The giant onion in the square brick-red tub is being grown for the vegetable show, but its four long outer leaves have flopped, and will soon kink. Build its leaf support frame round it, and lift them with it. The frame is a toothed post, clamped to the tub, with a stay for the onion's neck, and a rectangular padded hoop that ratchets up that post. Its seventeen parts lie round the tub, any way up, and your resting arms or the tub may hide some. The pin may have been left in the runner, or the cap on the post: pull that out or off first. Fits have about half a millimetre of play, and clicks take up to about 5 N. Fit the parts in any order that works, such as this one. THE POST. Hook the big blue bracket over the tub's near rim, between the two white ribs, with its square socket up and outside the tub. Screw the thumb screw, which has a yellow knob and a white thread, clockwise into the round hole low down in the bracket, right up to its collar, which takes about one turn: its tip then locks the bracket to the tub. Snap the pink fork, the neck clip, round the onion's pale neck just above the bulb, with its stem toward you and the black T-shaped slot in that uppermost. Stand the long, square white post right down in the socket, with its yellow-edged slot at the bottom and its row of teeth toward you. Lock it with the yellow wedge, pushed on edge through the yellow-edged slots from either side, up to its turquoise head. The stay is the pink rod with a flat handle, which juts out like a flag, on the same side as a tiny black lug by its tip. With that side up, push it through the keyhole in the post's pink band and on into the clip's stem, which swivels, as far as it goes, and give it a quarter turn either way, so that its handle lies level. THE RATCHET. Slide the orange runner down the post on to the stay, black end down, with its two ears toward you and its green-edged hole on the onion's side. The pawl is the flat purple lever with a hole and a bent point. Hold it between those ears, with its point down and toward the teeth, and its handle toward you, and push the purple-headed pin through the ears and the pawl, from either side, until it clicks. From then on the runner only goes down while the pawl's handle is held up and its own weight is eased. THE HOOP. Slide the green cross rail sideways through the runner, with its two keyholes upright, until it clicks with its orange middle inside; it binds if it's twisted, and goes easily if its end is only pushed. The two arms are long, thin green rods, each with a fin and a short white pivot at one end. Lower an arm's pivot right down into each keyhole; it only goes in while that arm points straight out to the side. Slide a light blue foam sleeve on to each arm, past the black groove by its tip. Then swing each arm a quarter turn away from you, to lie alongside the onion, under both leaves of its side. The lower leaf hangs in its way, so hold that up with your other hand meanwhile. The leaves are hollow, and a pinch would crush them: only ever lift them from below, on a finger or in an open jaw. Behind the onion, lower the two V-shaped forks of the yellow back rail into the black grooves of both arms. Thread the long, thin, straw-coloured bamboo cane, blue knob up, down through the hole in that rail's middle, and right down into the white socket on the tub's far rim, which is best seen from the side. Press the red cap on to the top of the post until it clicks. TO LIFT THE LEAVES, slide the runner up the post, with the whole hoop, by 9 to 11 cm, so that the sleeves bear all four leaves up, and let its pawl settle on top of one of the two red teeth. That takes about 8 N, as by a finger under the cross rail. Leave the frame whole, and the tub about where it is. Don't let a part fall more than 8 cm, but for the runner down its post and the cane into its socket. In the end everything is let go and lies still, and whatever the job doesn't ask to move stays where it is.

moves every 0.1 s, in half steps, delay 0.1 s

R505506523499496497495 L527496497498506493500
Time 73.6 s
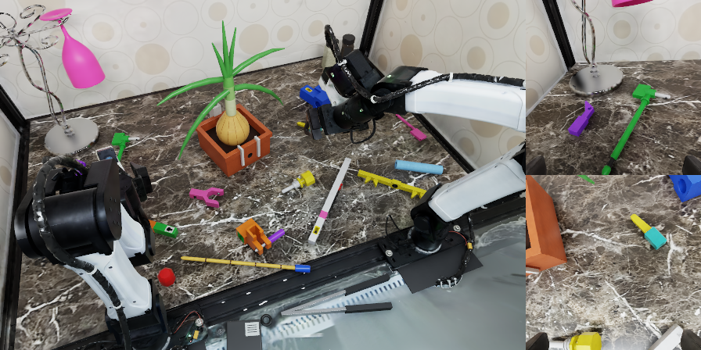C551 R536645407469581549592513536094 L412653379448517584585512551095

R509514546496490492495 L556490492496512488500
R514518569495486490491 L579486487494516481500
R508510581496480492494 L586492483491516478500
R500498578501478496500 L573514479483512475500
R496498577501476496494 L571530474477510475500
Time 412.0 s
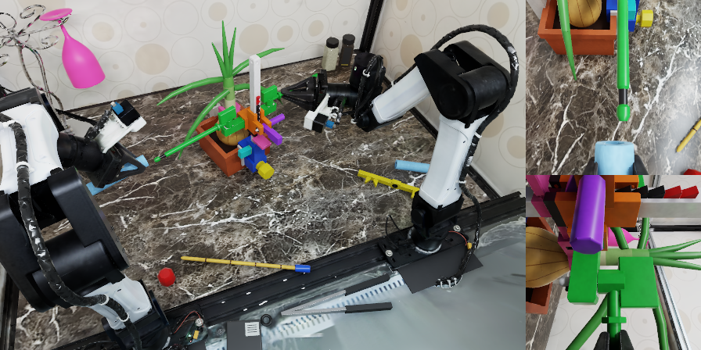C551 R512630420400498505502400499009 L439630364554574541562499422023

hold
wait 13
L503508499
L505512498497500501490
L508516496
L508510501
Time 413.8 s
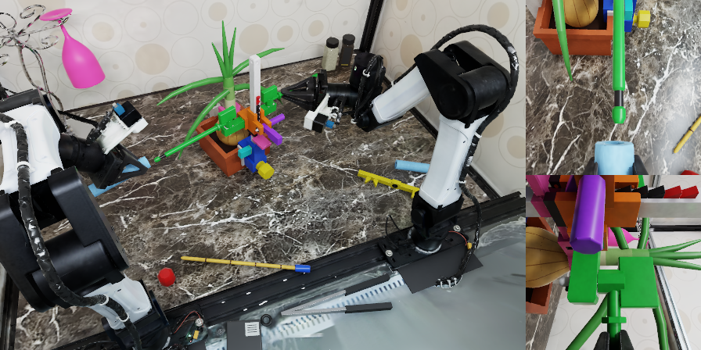C551 R512630420400498505502400499009 L440631364555574540561497421023

L509504505
L509500510501498504490
L504500506501498504490
L499500502502496507490
L494500498502496507490
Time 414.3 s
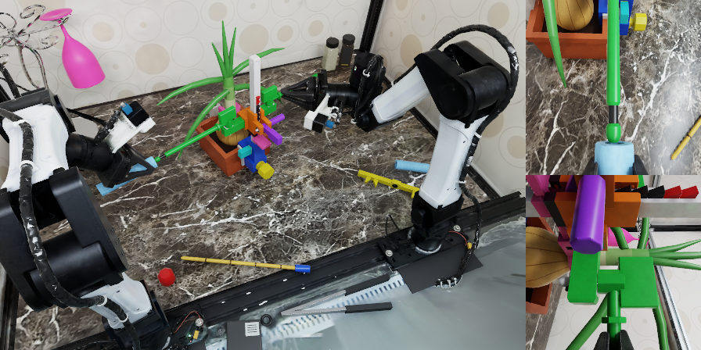C551 R512630420400498505502400499009 L442632366555574539561496421023

L494500498502498507490
L494498498502498505490
L494500498502498505490
L496500499
L496500499
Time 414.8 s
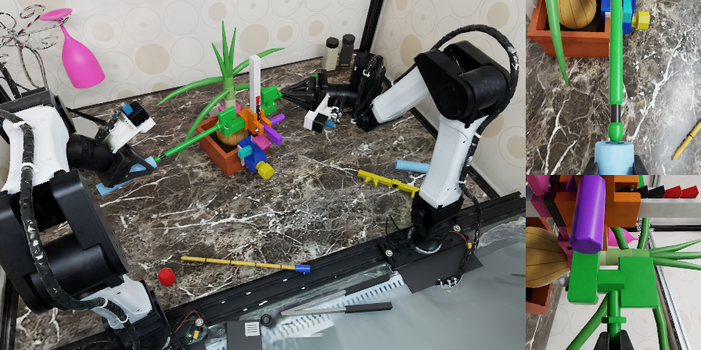C551 R512630420400498505502400499009 L442632365554574540562498422023

hold
hold
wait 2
L502498501
L506498502
L507498505
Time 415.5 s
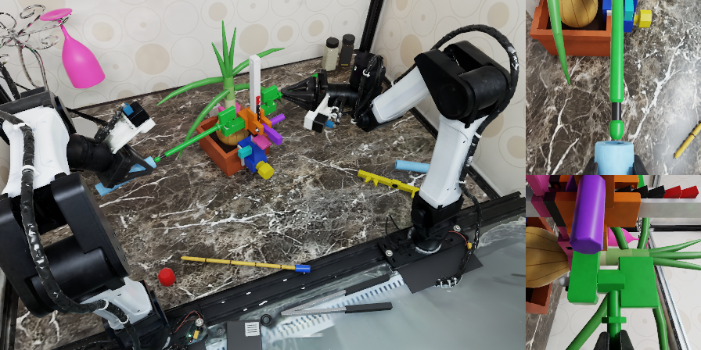C551 R512630420400498505502400499009 L442632366553575541562498422023

L509498505
L512498508
L514498509
L515498512
L515496512
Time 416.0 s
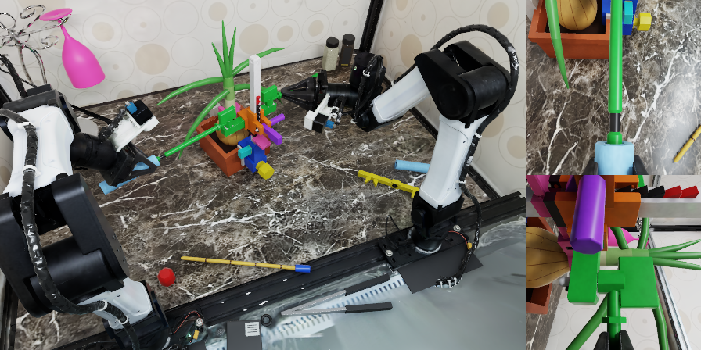C551 R512630420400498505502400499009 L444632367553575540562498422023

L513496511
L512496513
L512498513
L509498512
L507498509
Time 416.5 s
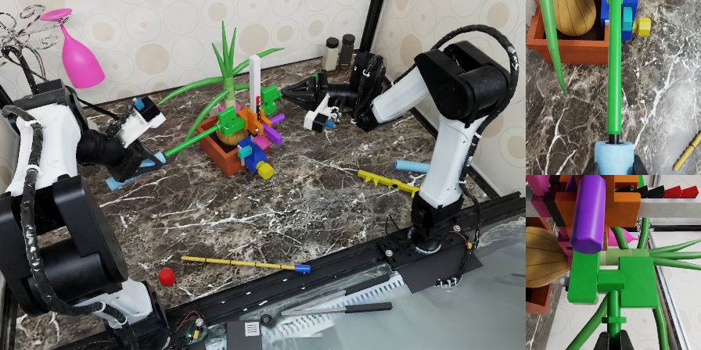C551 R512630420400498505502400499009 L446631369553575540562498422023

L506498508
L508498507
L510498508
L507498509
L507498509
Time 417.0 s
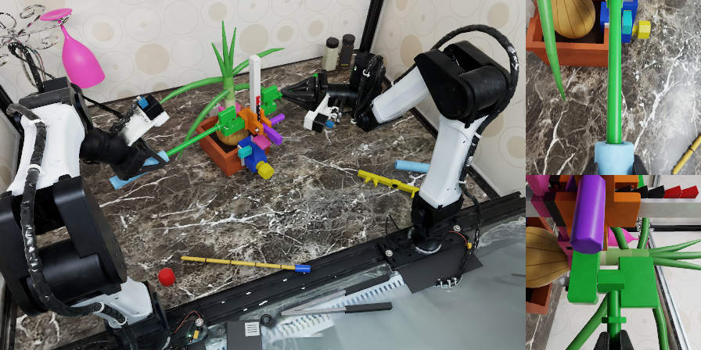C551 R512630420400498505502400499009 L448632369553575540562497422023

L509498510
L512498513
L512498513
L512498515
L512498515
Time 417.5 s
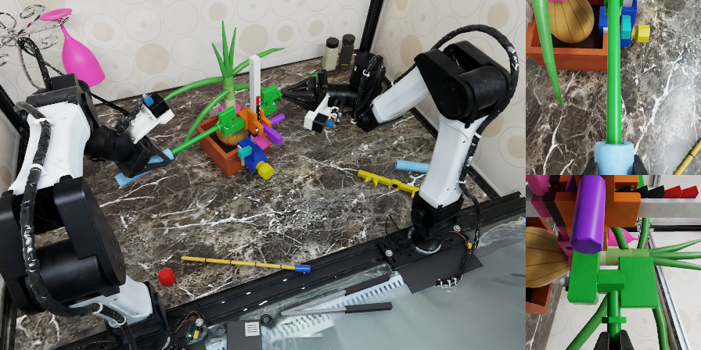C551 R512630420400498505502400499009 L450631371553575540562497422023

L512498515
L513498517
L513498517
L513498517
L513498517
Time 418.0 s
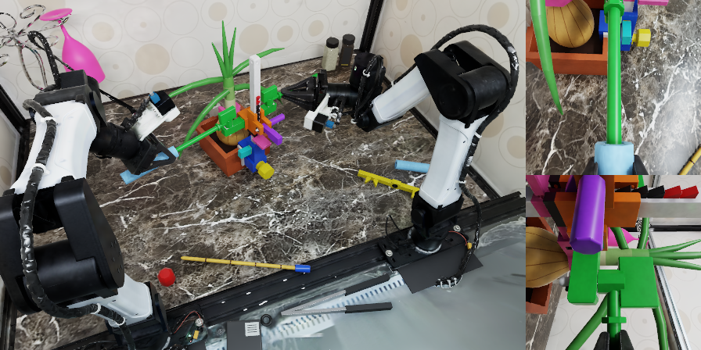C551 R512630420400498505502400498009 L452631372553575540563497422023

L515498518
L515498518
L516498520
L516498520
L516498520
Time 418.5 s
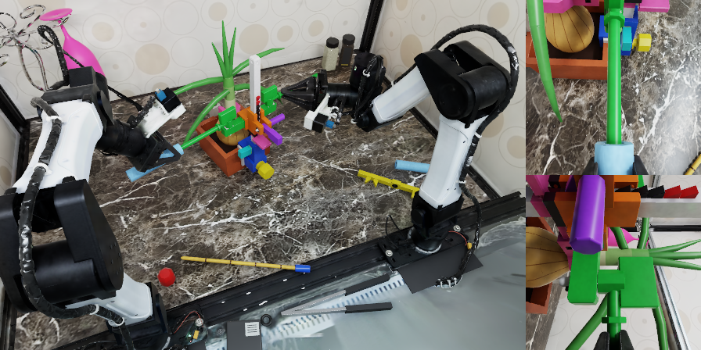C551 R512630420400498505502400498009 L455631374552575540563498422023

L516498522
L516498522
L516498522
L517498525
L519498526
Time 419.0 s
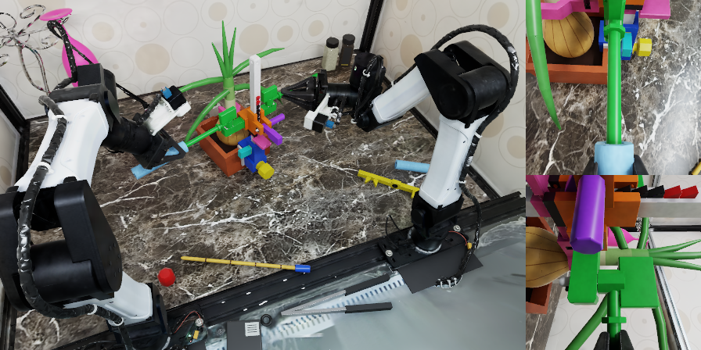C551 R512630420400498505502400498009 L457631376552575540563497423023

L519498526
L519498526
L500500500500500500490
L500500500
hold
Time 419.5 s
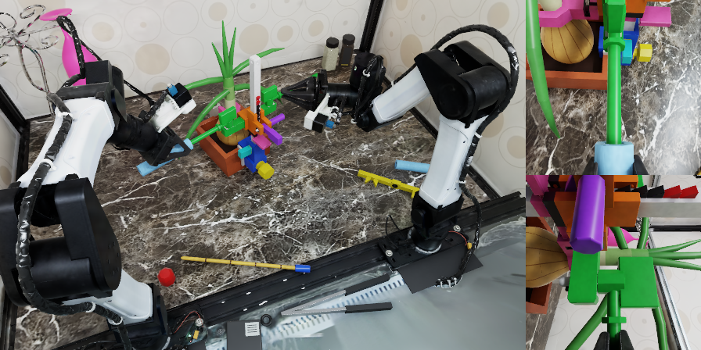C551 R512630420400498505502400498009 L459631377552575540563498423023

hold
L499500497
L495500496500498500490
L495500496
L497500497
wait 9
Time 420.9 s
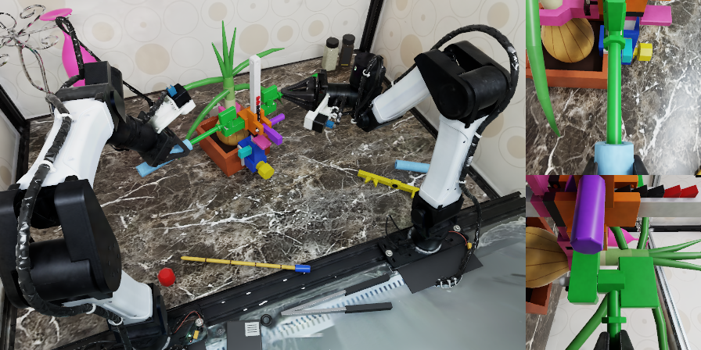C551 R512630420400498505502400498009 L458631377552575541564498423023

L506500502
L511500506
L514500509
L515500512
L517498517
L519498517
L522498521
